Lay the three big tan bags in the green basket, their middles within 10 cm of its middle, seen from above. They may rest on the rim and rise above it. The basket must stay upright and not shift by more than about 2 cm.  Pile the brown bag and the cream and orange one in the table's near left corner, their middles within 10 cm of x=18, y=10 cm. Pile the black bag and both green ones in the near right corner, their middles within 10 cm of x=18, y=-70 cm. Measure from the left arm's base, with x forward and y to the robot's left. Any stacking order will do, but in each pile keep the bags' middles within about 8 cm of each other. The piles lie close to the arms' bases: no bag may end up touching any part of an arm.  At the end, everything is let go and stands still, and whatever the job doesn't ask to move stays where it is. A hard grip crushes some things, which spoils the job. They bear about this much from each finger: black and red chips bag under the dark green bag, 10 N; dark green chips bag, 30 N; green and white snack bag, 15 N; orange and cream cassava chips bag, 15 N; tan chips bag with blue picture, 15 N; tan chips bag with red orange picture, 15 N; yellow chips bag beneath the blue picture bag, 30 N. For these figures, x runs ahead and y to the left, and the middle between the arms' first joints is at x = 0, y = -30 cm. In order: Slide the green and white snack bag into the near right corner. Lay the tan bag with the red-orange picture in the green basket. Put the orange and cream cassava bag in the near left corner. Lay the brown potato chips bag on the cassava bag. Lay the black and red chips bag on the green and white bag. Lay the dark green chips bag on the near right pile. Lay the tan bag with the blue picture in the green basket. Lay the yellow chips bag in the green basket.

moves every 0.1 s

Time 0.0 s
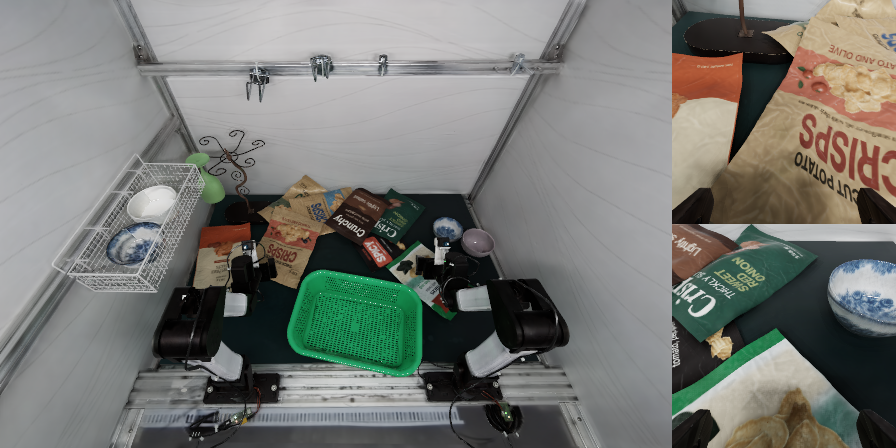C551 R588707382497548587600501504088 L434709379495544590600499506088

R493500505495495499500
R485501510489490498500
R475498519482483496500
R468496522478479495500
R461503519470474492500
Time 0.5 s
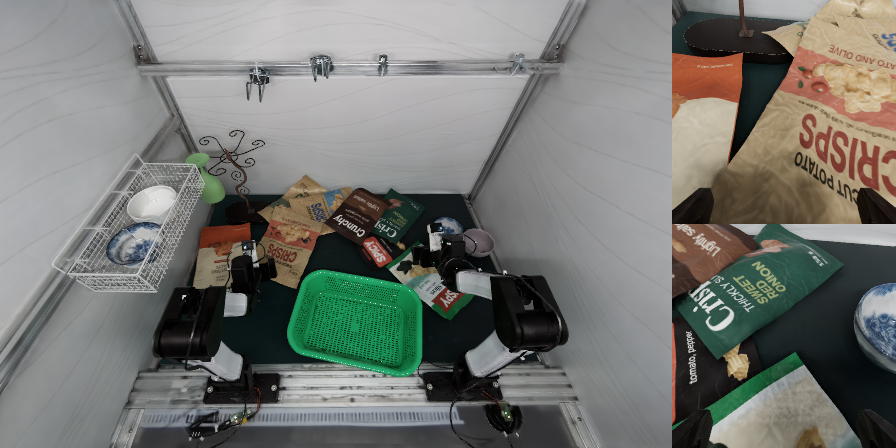C551 R582701392487558580599499517088 L434709379495544590600499506088

R457515512462472490500
R457522504457471487500
R459523495455471485500
R466526485457473483500
R472527478459475482500
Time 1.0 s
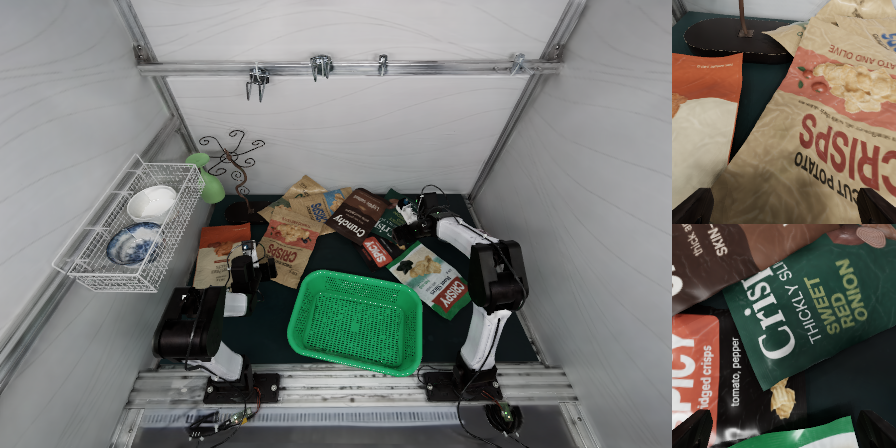C551 R565702407478586545587497549088 L434709379495544590600499506088

R481527471464479482500
R488525470468482483500
R497518471477488487500
R503511475484493491500
R506507479489496494500
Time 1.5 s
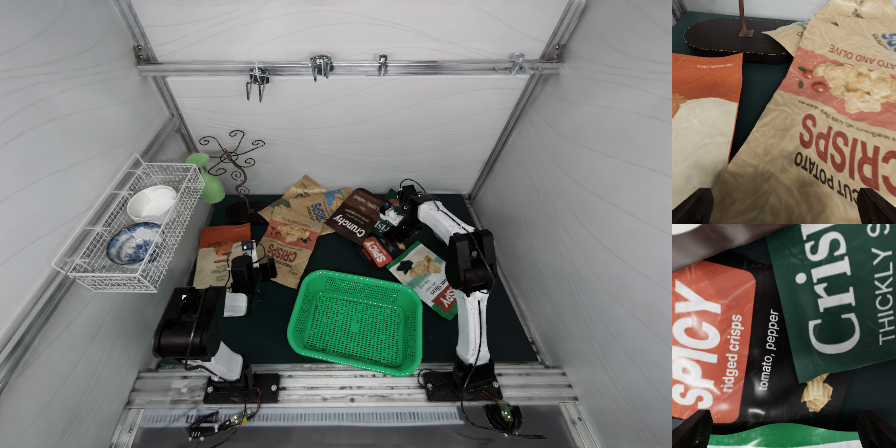C551 R559708403486598517578501563088 L434709379495544590600499506088

R504503488493497497500
R502502493496498498500
R501503495497498498500
R501504496497499499500
R500503497
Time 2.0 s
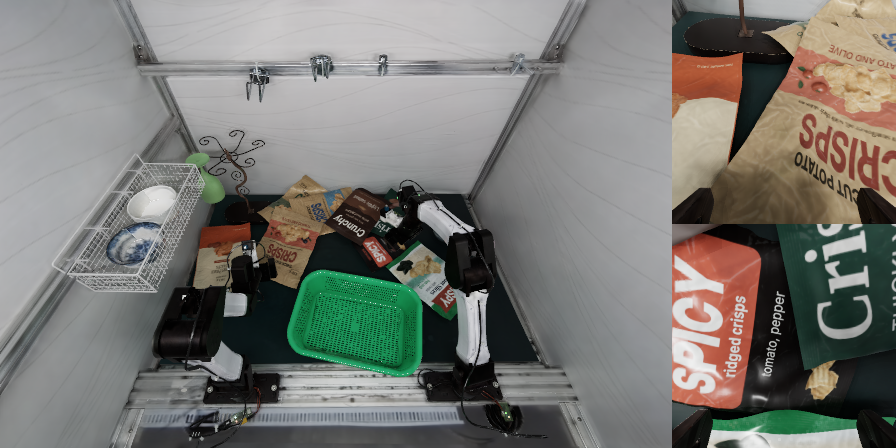C551 R560709401487598512577502564088 L434709379495544590600499506088

R499502499
hold
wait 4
R497506501
R496512501
R497516501
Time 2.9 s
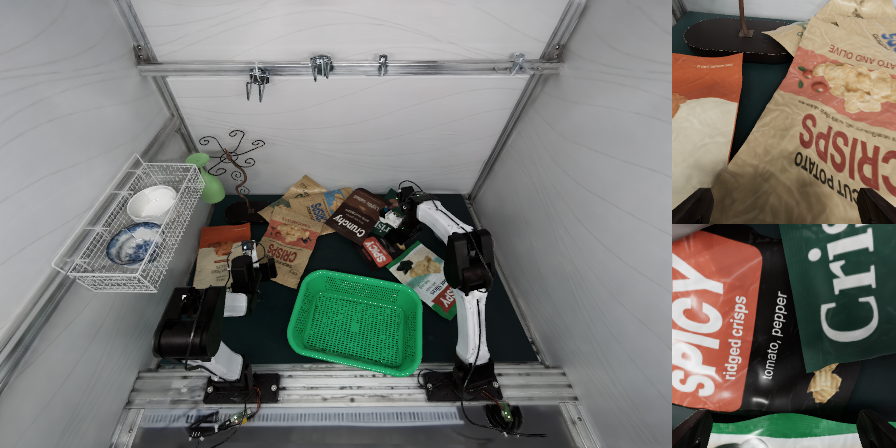C551 R559710402487598512576502565088 L434709379495544590600499506088

R498518499
R502518495
R504517493
R504514494
R505509495
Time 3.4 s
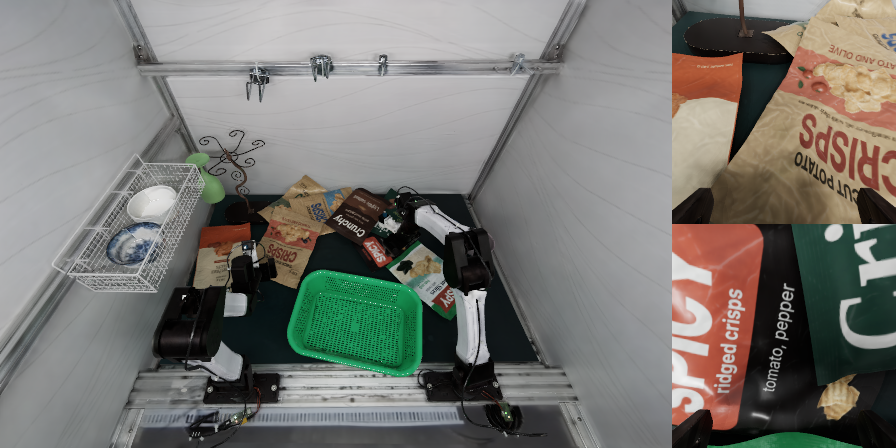C551 R559716400488599511576502565088 L434709379495544590600499506088

R507504495
R510502492
R513498487
R516493484502499500500
R523494477
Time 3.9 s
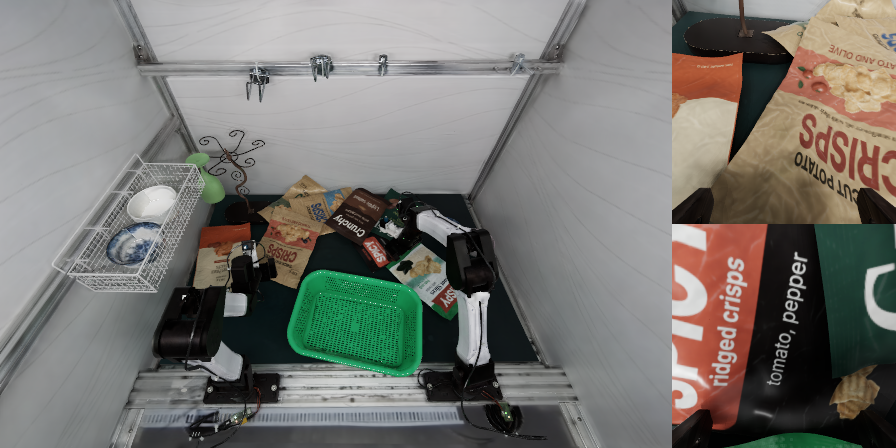C551 R561719396488599510575503566088 L434709379495544590600499506088

R528493473501499500500
R529491472502498500500
R528489474504498501500
R526489475505498501500
R526491474504498502500
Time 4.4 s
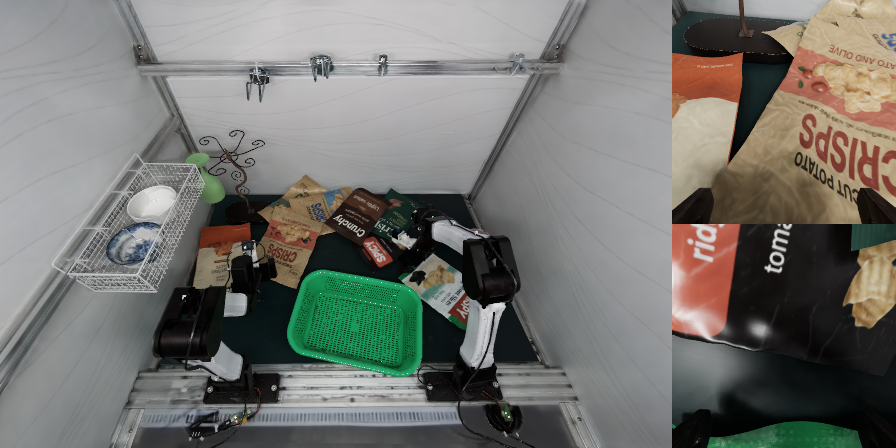C551 R572719384489599509574503567088 L434709379495544590600499506088

R525492474503497502500
R525492474503497502500
R525493472503497501500
R524494470503497501500
R521495473502497501500
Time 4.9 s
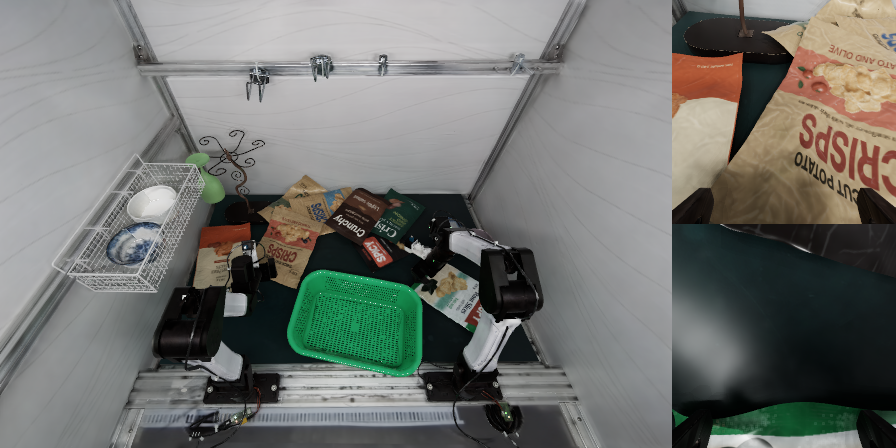C551 R581718374488599510573502569088 L434709379495544590600499506088

R518496476502498501500
R508494487
R500491495
R495477500
R494463503
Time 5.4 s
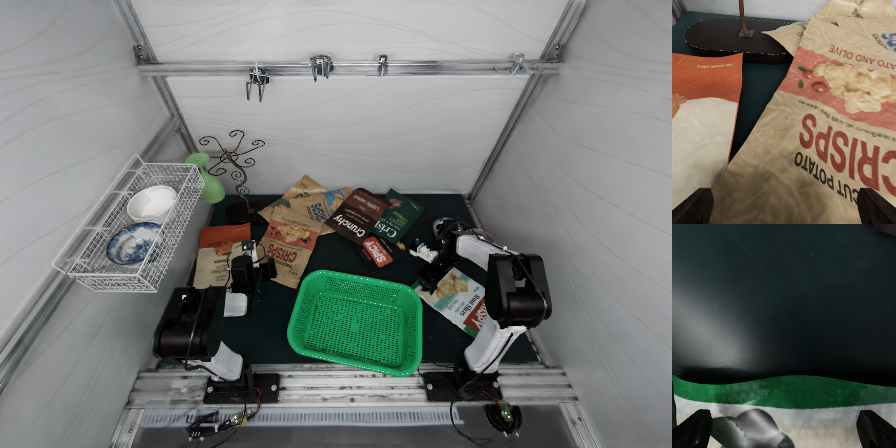C551 R584715371488599510572501570088 L434709379495544590600499506088

R494451503
R494445500
R496460493
R497477489498501502500
R498491487497501502500
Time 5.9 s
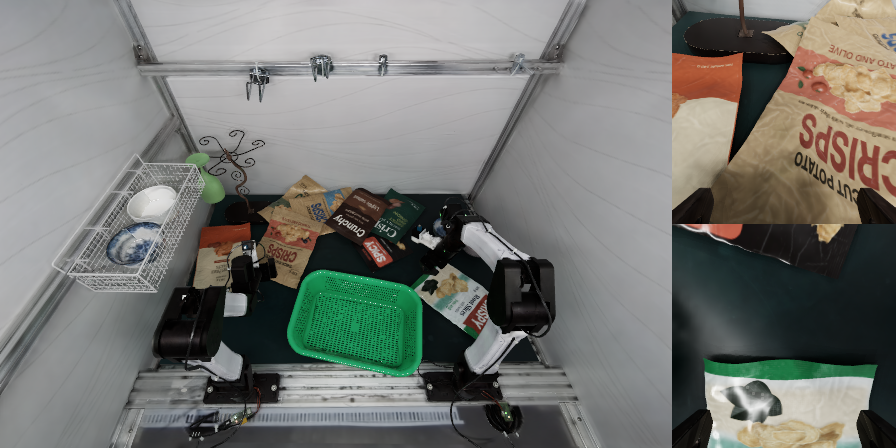C551 R583702374488598513571500570088 L434709379495544590600499506088

R498494490498501502500
R498494494
R498494496
R498494497
R499494498
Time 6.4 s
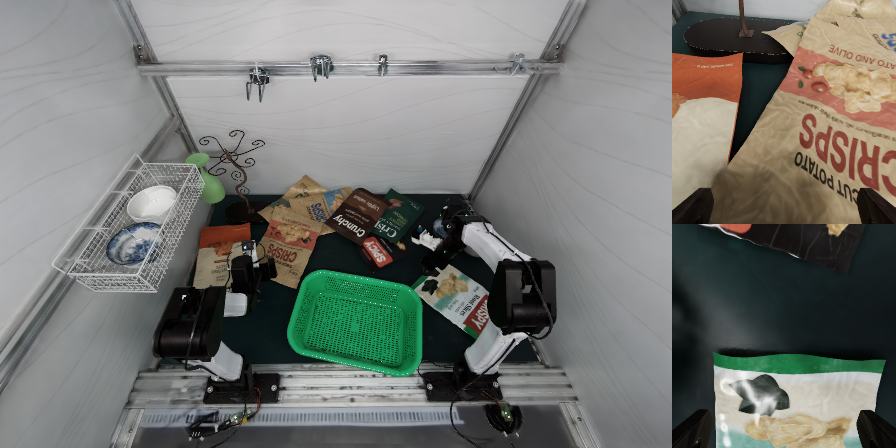C551 R583701373487598512571501570088 L434709379495544590600499506088

R499497498
R500500498
R501502498
R501503498
R501502498
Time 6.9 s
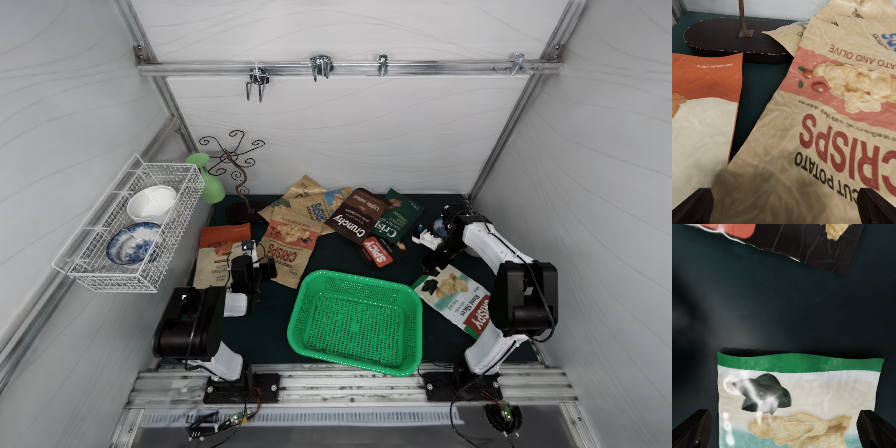C551 R583700372486598512571501570088 L434709379495544590600499506088

R500502498
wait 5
R496509511
R492519522500502500500
R492521525
R490529531
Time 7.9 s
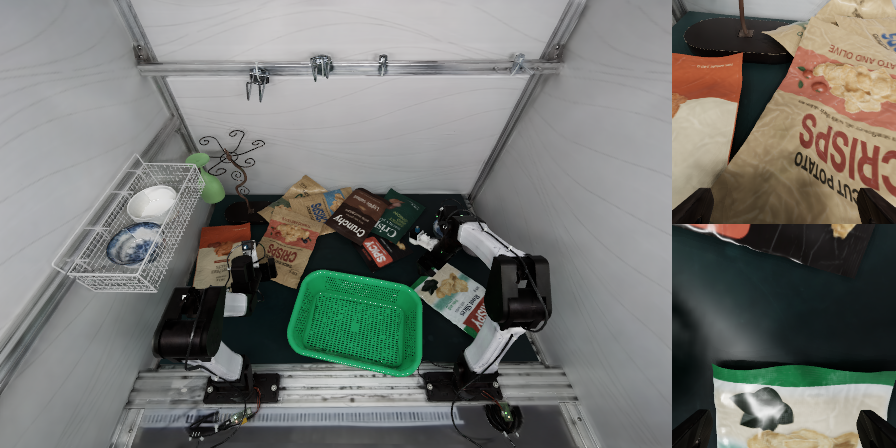C551 R581705374486599509572504569088 L434709379495544590600499506088

R490530534
R491526533503501499500
R494527524503501499500
R497527516503501499500
R501524510503500499500
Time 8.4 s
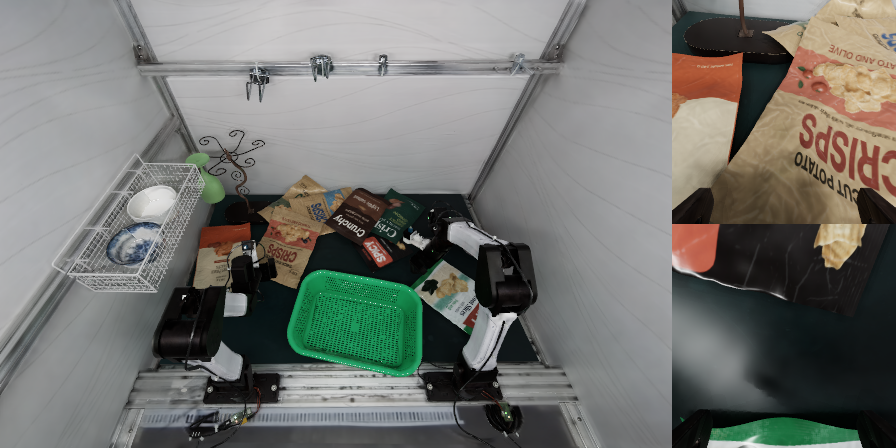C551 R579714381486598511573503568088 L434709379495544590600499506088

R503525504
R504520501
R505515501
R506511497
R508509494
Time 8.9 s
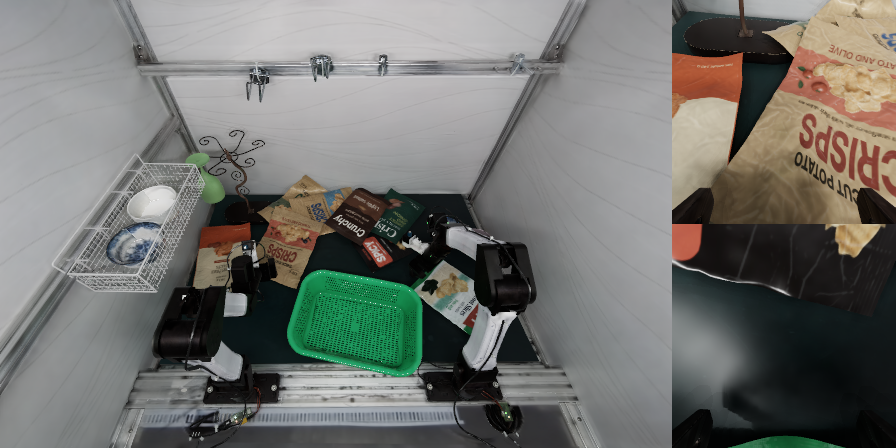C551 R579719379486598511573503568088 L434709379495544590600499506088

R512506489
R516502487
R517498486503499499500
R518498484
R514500488
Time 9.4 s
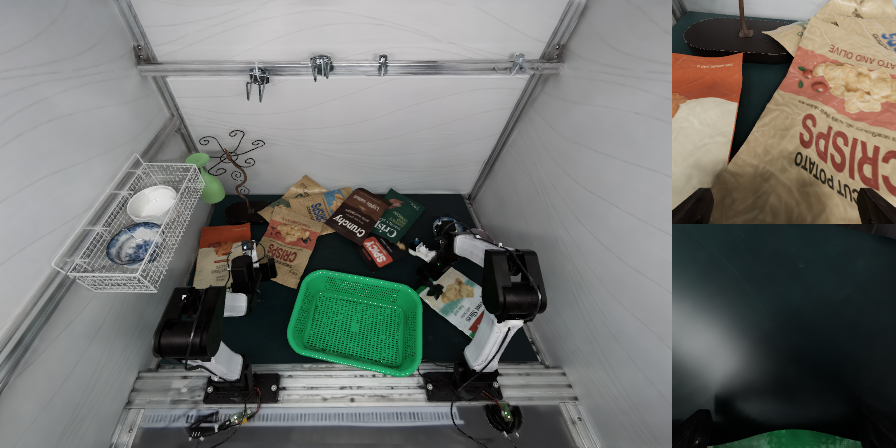C551 R584720372486599510574503567088 L434709379495544590600499506088

R510500493
R503497502501497499500
R499494507
R497480510
R496465514
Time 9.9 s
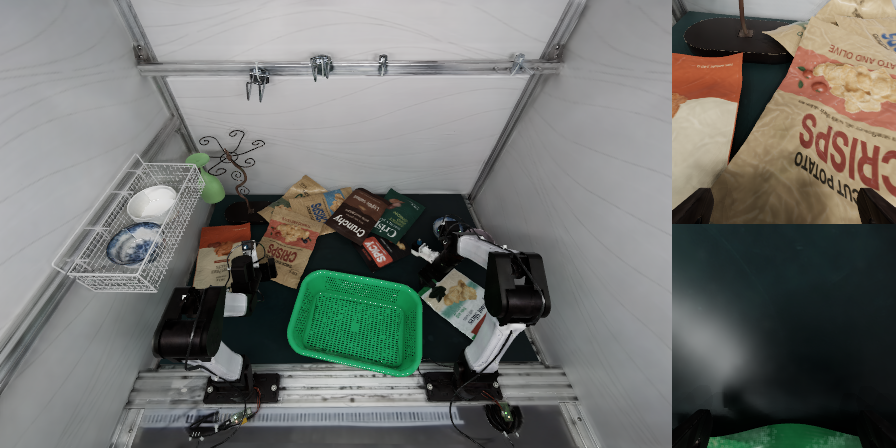C551 R586717372486599510574503567088 L434709379495544590600499506088

R497455513
R496450508
R497465501
R498481497
R499495495
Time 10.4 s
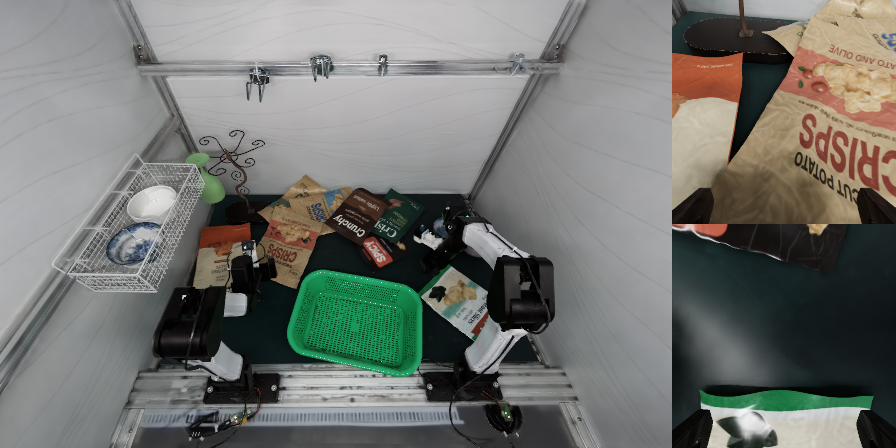C551 R585704375486598512574502567088 L434709379495544590600499506088

R499498498
R499498502
R499498504
R499497505
R499498505
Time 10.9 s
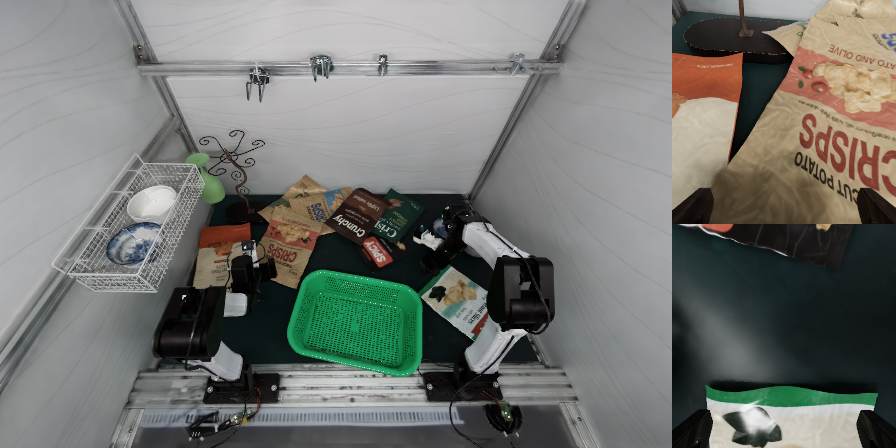C551 R585703374486598512573502568088 L434709379495544590600499506088

R500500503
R501502501
R501503500
R501503500
R501503500
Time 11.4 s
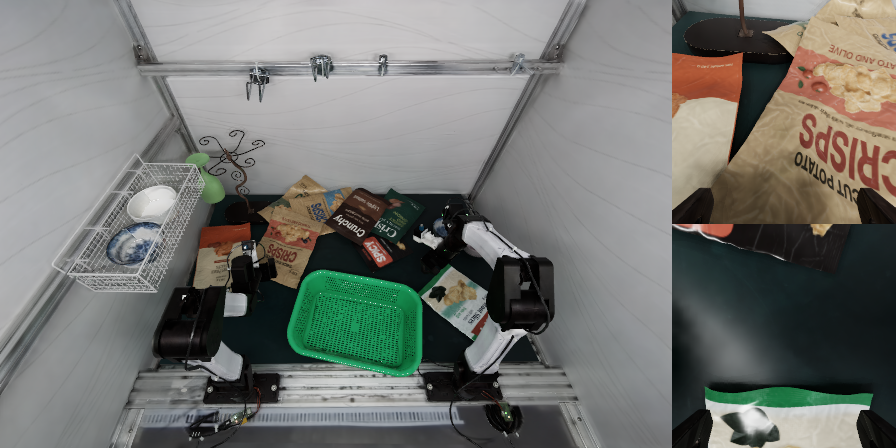C551 R585703375487598512573501568088 L434709379495544590600499506088

R484503505502504505494 L497493493499501508495
R467503510505508510494 L495485485497502515495
R444502517508513517490 L492474476495504526488
R429502520509517524493 L488467471493504534491
R421499523507521530490 L485469463488505541485
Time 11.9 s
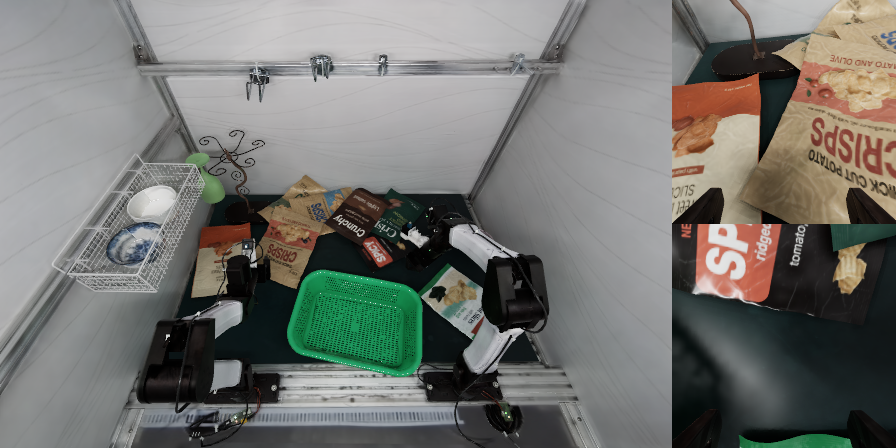C551 R569704378476595519578507562075 L432698373488541591598521503073

R418496527506523533493 L483475456482505546489
R417495530503523536490 L480477453478505548484
R416497530499522537493 L479474453475505550489
R416499529495520539490 L479473456475505547486
R416498528493518539493 L480475458475505544491
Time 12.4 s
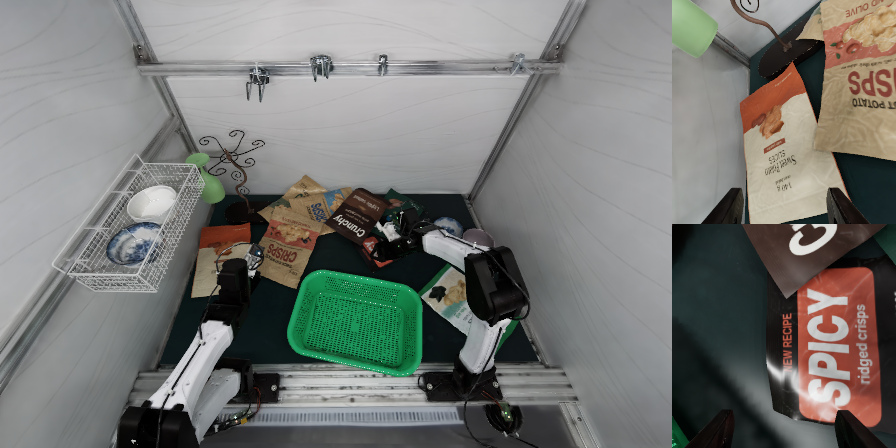C551 R539707387449581528582538542059 L426684358472545585573568488048

R415495530492516540490 L482481462476504538490
R413491532491514540493 L484484466478503533494
R413489534490512541491 L488489477484502523500
R414489533489510540494 L491492485490501515500
R423491528490507537493 L494494492494500508500
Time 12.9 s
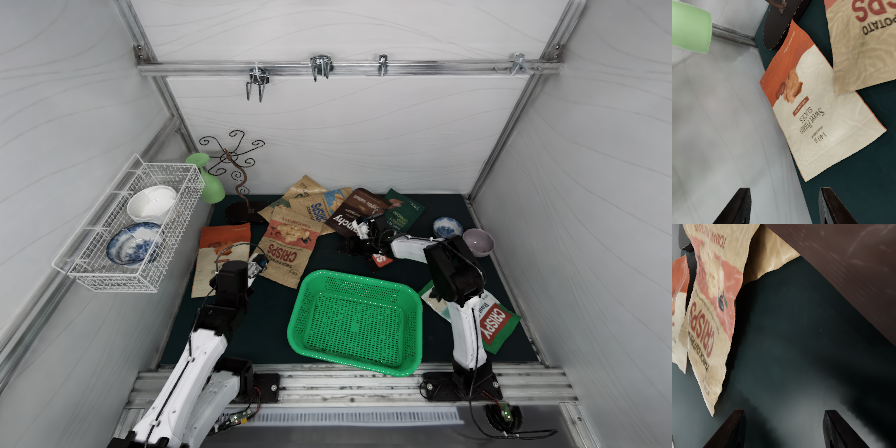C551 R508715396424559526565574520045 L422680349461551577548582469041

R432491524490505534495 L496492496498499505500
R448488519493504528495 L498489499500499503500
R459485517496502523500 L498488500
R476484511498501516500 L499490501
R486484507501500511500 L499495500
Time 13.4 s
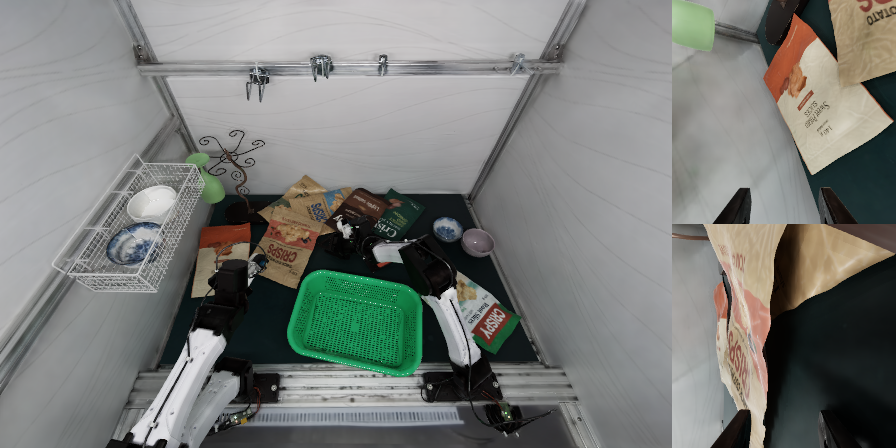C551 R491719401413542525545589508040 L422678348459551576545583469041

R493485504502500508500
R495486504503500506500
R496488504504499505500
R496489503504499504500
R497491503504499504500
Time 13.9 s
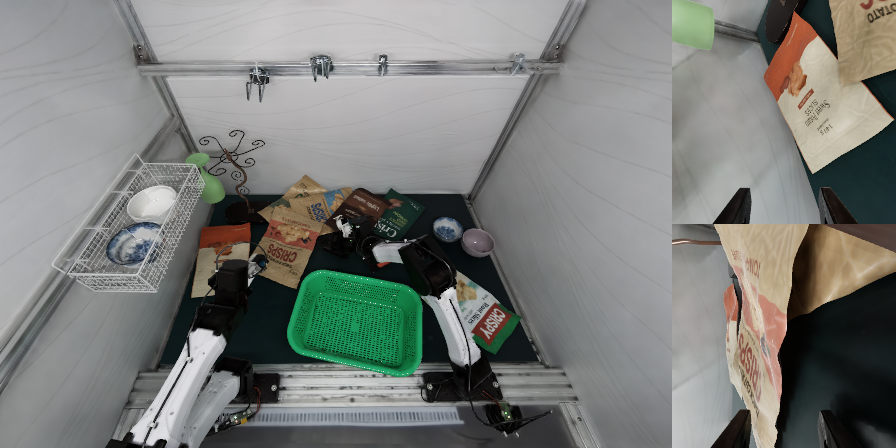C551 R490716401411539525542591508040 L422678348458551575545584469041

R498493502503500503500
R499496502
hold
R501502499
R501503499
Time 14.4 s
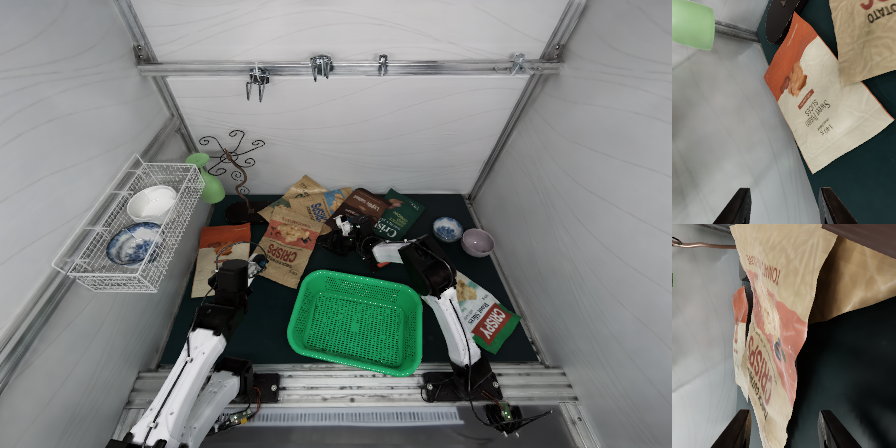C551 R490714402410535526539591511040 L422678348458551575545584469041

R501504499
R501504499
R501504499
R501503499
R501504499
R501503499
R498509500
R495516502
R492515503
R488506504
R486498505
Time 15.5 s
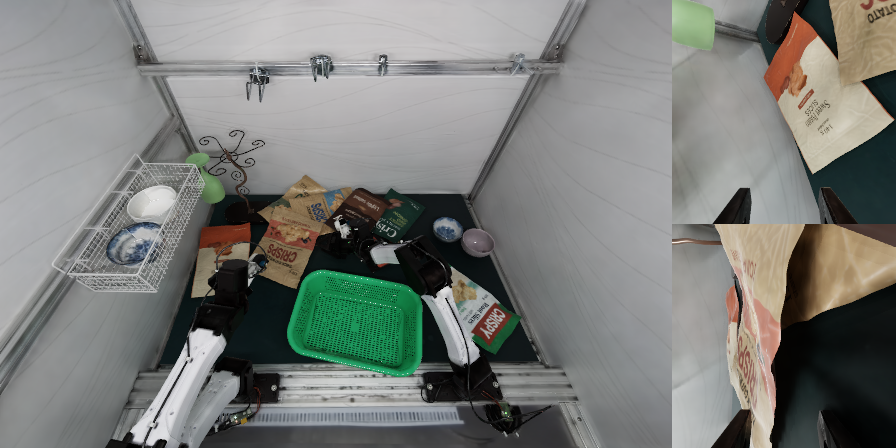C551 R488719402410536525539591510040 L422678348458551575545584469041

R485498505
R483498507
R481498509
R479498508
R478499505
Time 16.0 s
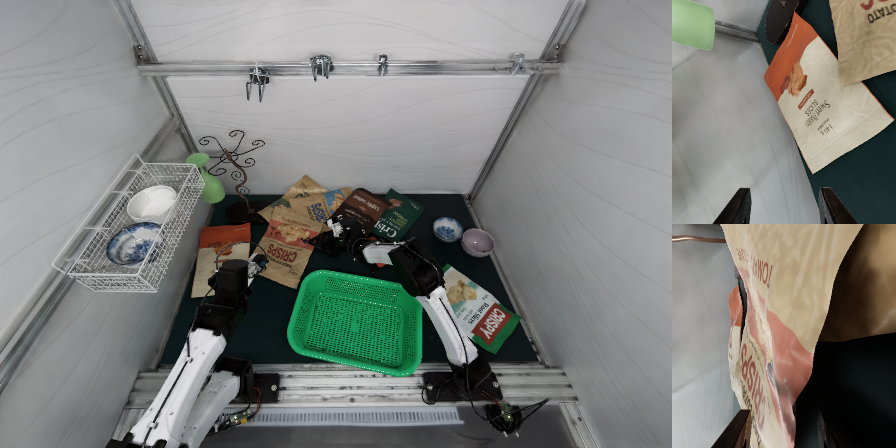C551 R480719404410535525539591512040 L422678348458551575545584469041

R479499503
R480498503
R488496504
R494493504
R499491505501502500495
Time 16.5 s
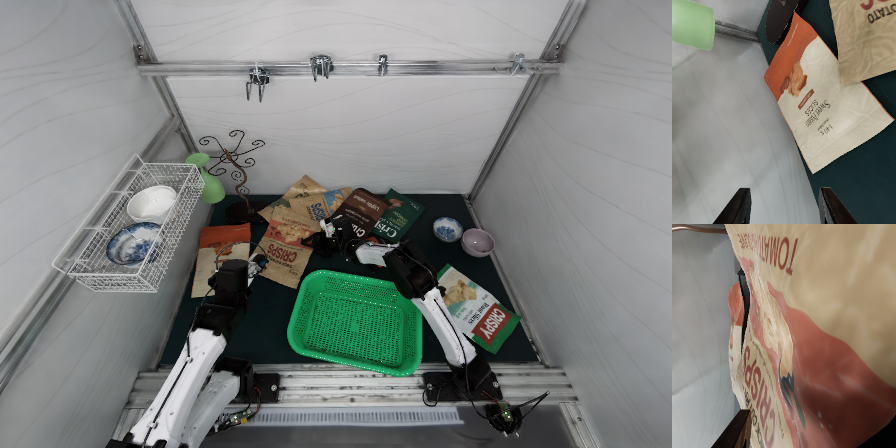C551 R474719403410536524539591511039 L422678348458551575545584469041

R499488506502501501495
R498484506503501502495
R497480506504501502495
R497477506505500503495
R495473506506500504495
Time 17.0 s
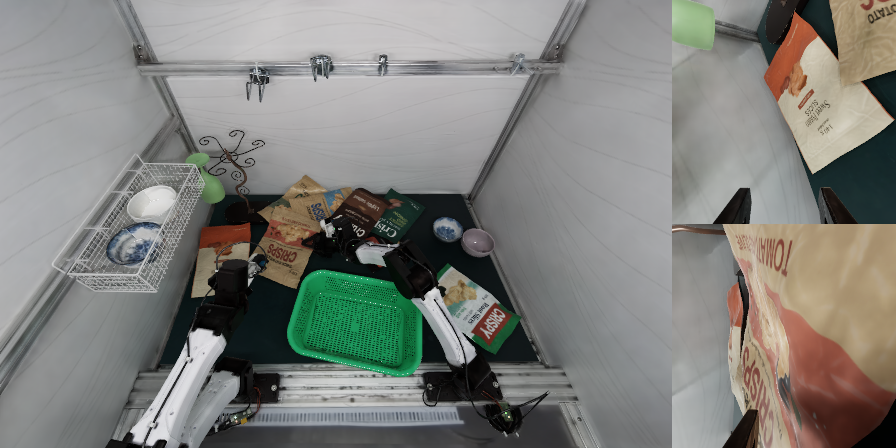C551 R475719404410536524539591511030 L422678348458551575545584469041

R494471506507500504495
R493468506508500505495
R493467506508500505495
R493466507508500505495
R492467506508499505495
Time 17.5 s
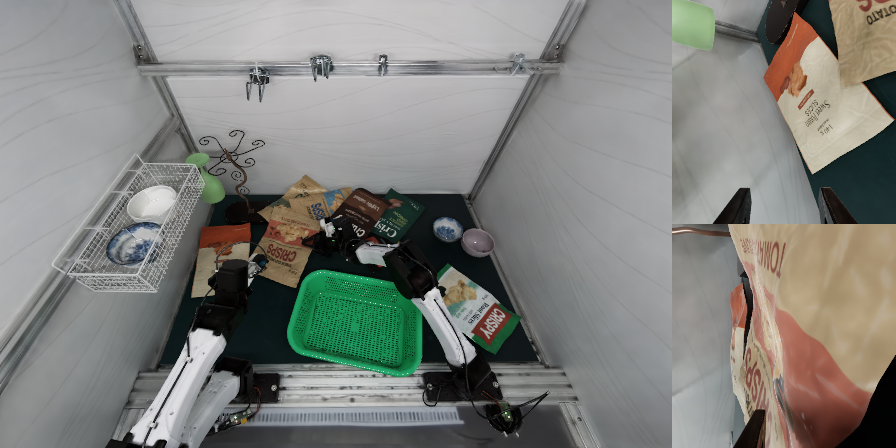C551 R474718404409534525538592512021 L422678348458551576545584469041

R492467506508499505495
R492467506508499505495
R493469504507499504495
R494466504507499505495
R496461504507500506495
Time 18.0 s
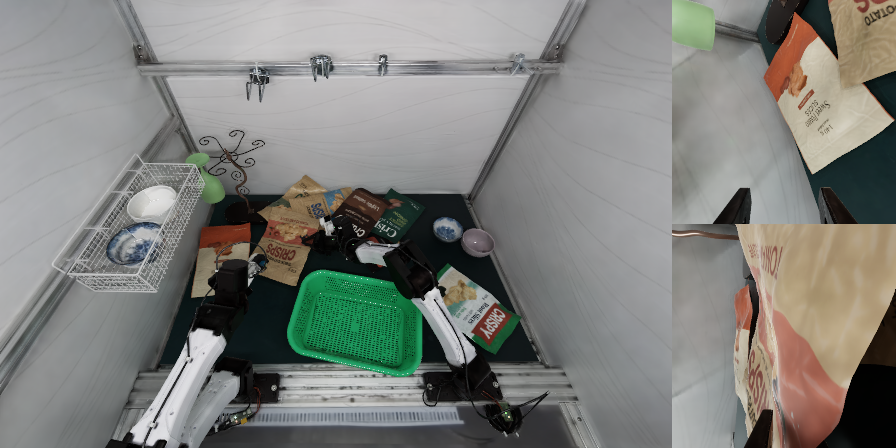C551 R474716405409533525537592514013 L422678348459551576545584469041

R500451503507500508495
R506441503507500509495
R513433502507499510500
R516426504508499511500
R513435506509500510500
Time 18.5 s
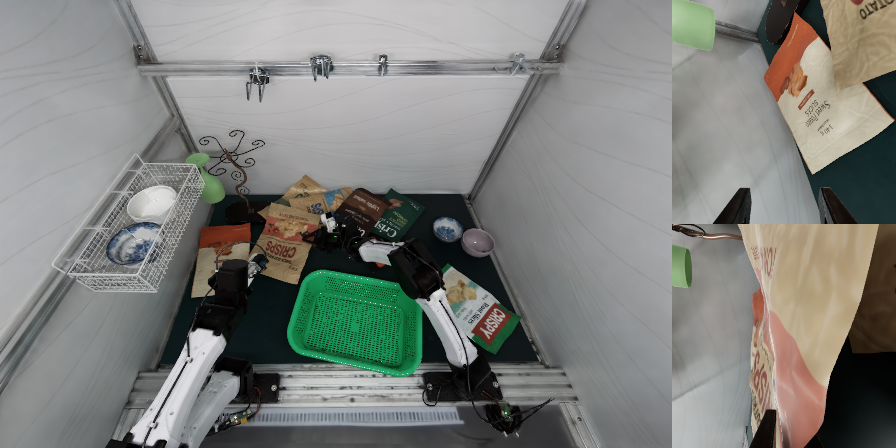C551 R475707403407527525532594516009 L422678348459551576545584469041

R510448507508500508500
R506463504506500506500
R503471501504500504500
R503472501504500503500
R502471502505500504500
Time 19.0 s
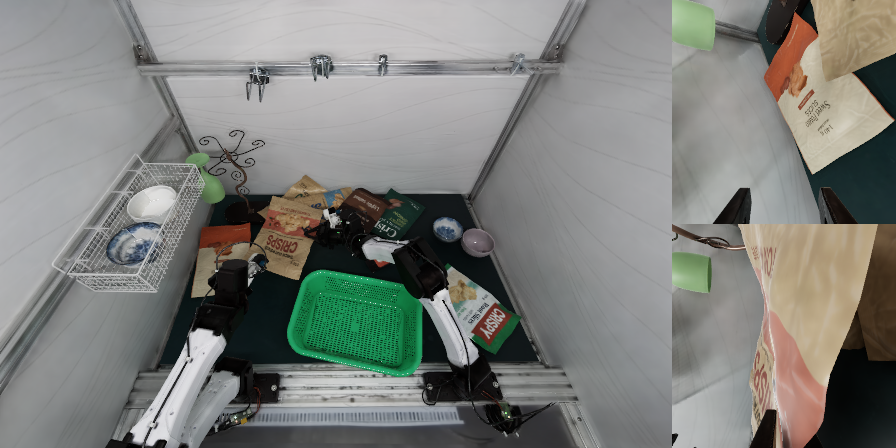C551 R477702404406524526529594518009 L422678348459551576545584469041

R502472503505500503500
R502478503504500503500
R502488502
R502498502
R501504501
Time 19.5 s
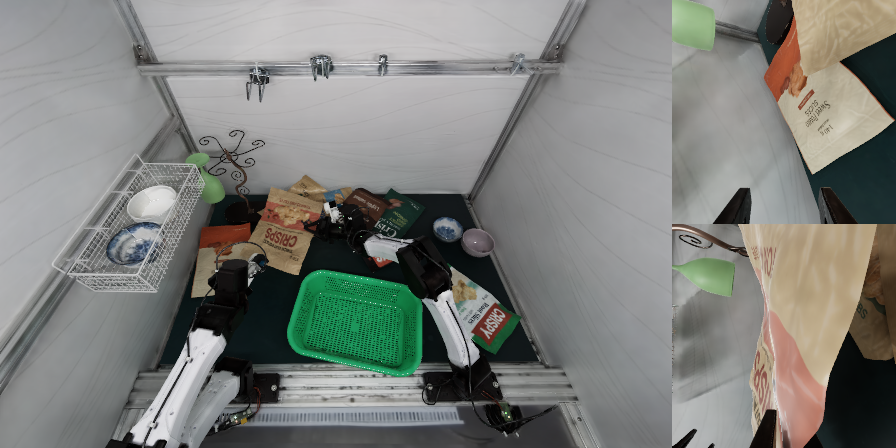C551 R477695405406519526526594522009 L422678348459551576545584469041

R500505500
R500505500
R500505500
R500504500
R500505500
R500504500
R500504500
R500504500
R497497490496502499500
R494489479493504498500
R503477465492506497500
R510459456493506498500
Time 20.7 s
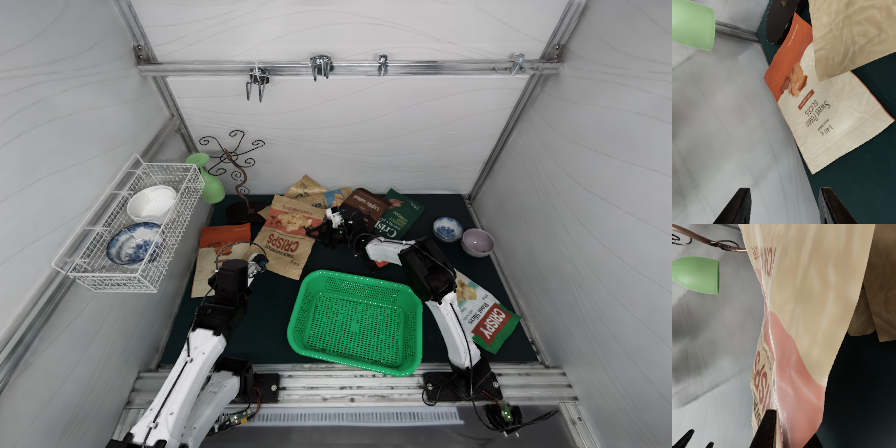C551 R480697398407526528530595512009 L422678348459551576545584469041

R523450451496504499500
R533451453498503499500
R543466455498502497500
R546479454497500496500
R550489455497499495500
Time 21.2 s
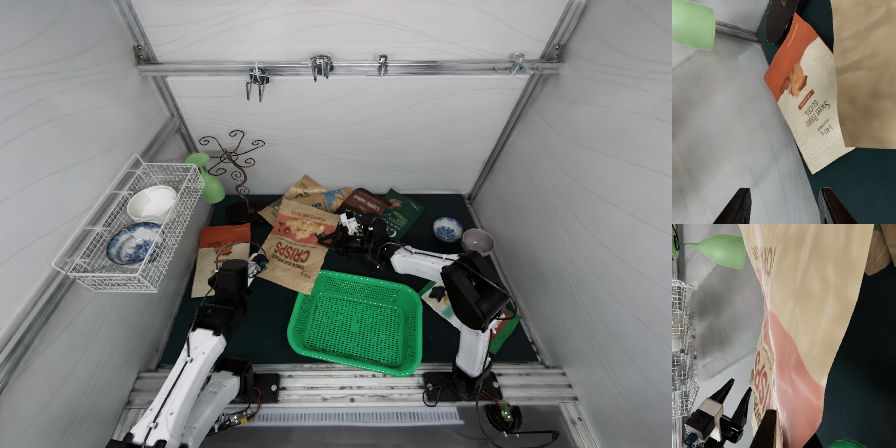C551 R494680377408528528532594508009 L422678348459551576545584469041

R552492455498498495500
R551494452499496495500
R549495449500495496500
R548500447500494496500
R548505445500493496500
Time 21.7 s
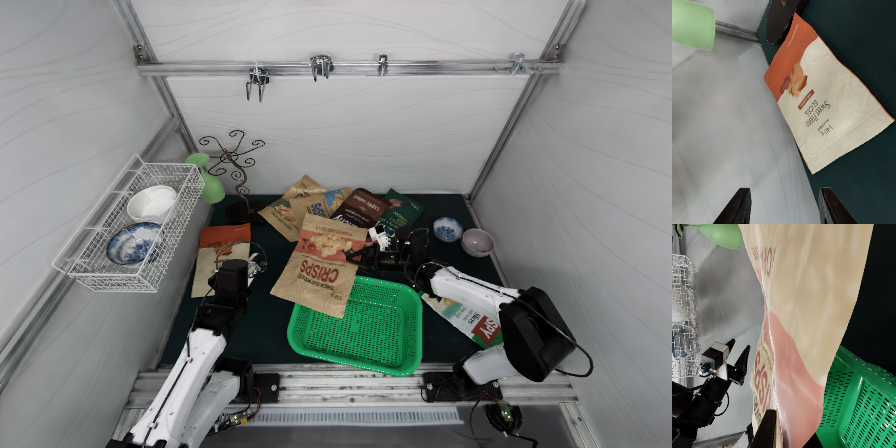C551 R515676358409532526535593508009 L422678348459551576545584469041

R547510444499492496500
R546513442499492496500
R542517442498492496500
R539520441498492497500
R531521448497492497500
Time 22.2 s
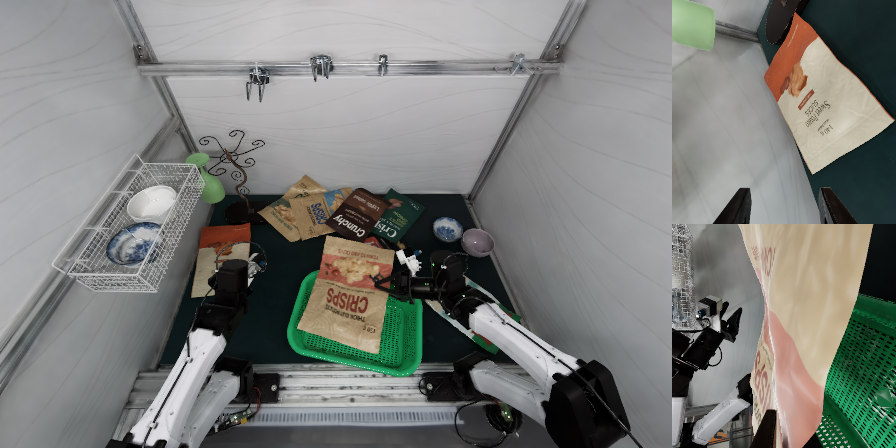C551 R534678338408533523536592511009 L422678348459551576545584469041

R526522453496492497500
R514523468496493497500
R507526480496494498500
R500521488496495498512
R498512492498497498512
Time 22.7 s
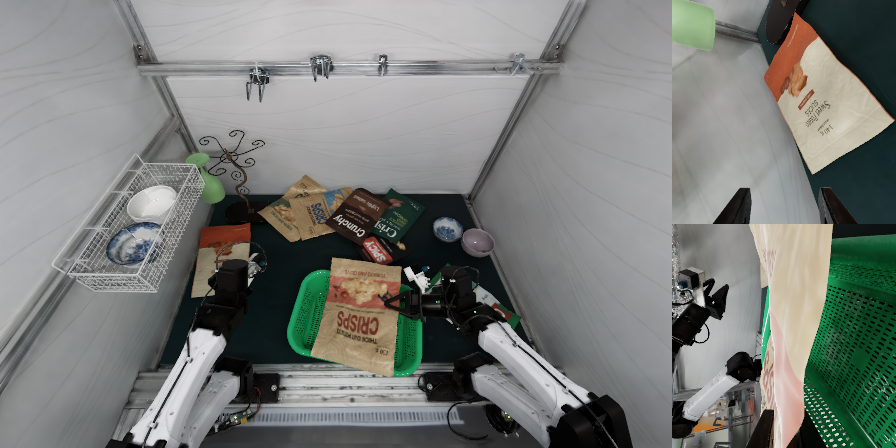C551 R539685329408536518538592510016 L422678348459551576545584469041

R495507495498498496525
R494508496498499493517
R492515498495500489524
R493519500494502485516
R495521503494503484508
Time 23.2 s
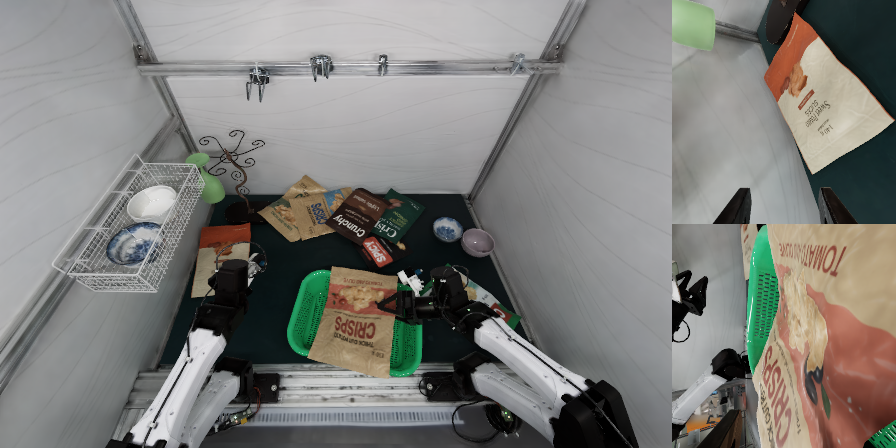C551 R536690327412545514546588506051 L422678348459551576545584469041

R497524504494504484500
R509518503495504486500
R519510501495504487500
R530500498498502490500
R538494495499501493500
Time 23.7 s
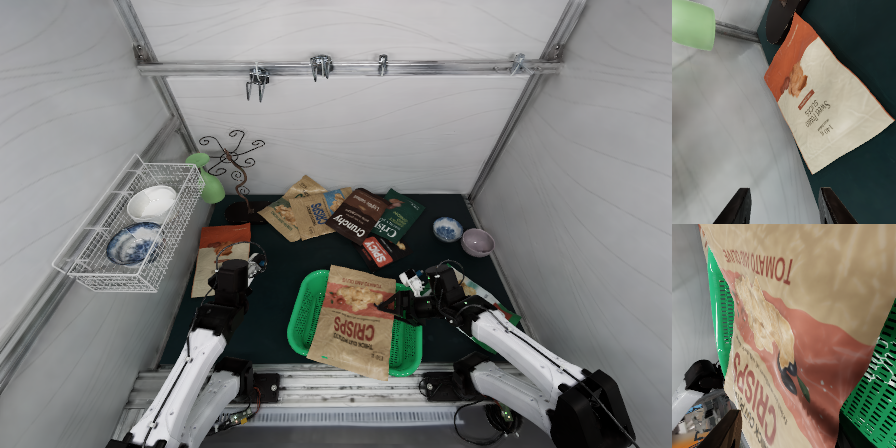C551 R542694329420558516558581498052 L422678348459551576545584469041

R535484490499498496500
R527475485498495498500
R517464483497493499500
R513458482497493499500
R507471482496493500500
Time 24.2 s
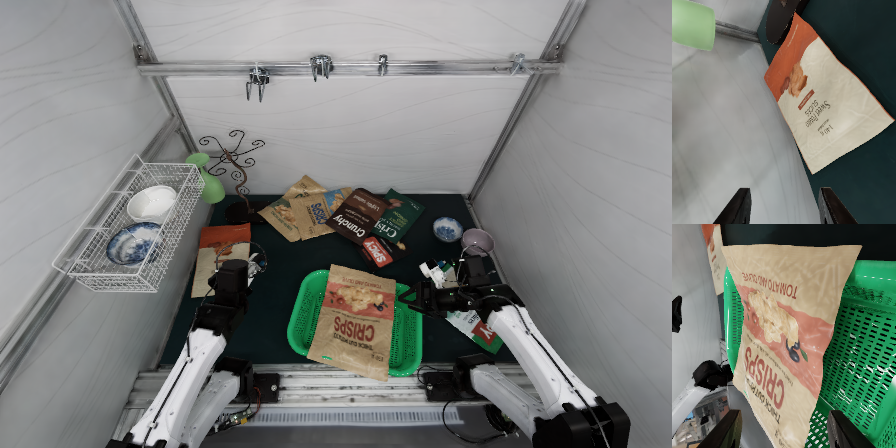C551 R552681330422559520561579500052 L422678348459551576545584469041

R503487482495494500500
R500501483493495500500
R499502487494497500500
R499500491496497500500
R499499493497498501500
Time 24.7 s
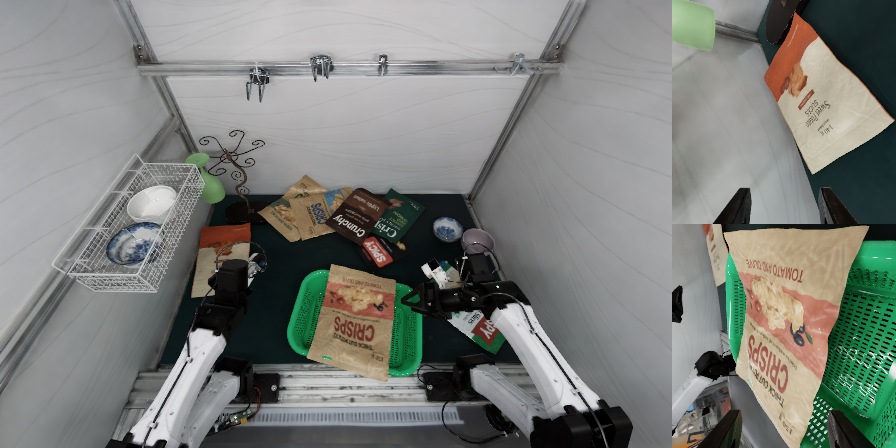C551 R553681327422561515561579499052 L422678348459551576545584469041

R499498495498498501500
R499497497
R499497499
R499498501
hold
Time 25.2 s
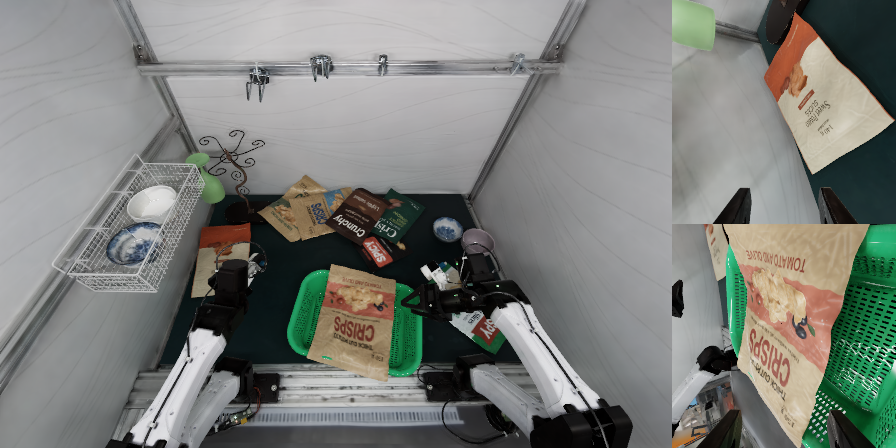C551 R552680325421560513561580499052 L422678348459551576545584469041

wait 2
L501507514499493502500
L502514527498485504500
L502522544497474507500
L499527552498465509500
L495526557501459512500
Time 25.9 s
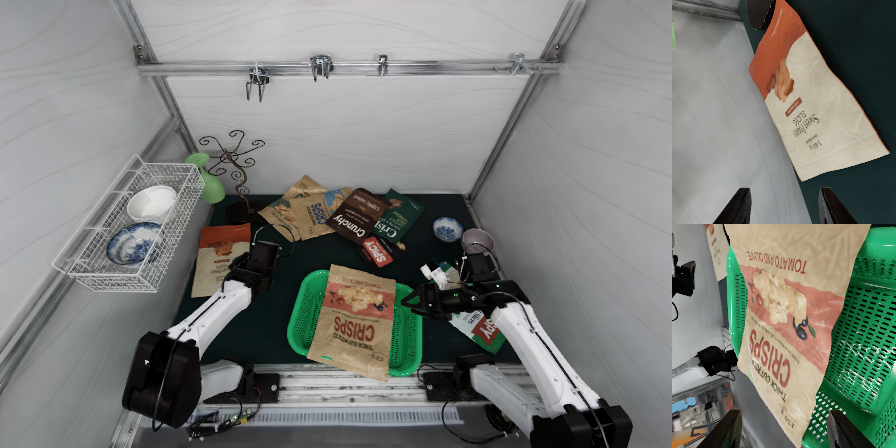C551 R552680326421560513561580499052 L426689364442556559545583467041

L493526557504455514500
L490531552503456516500
L488541542499459518500
L484543525495466518500
L483539514493472518500
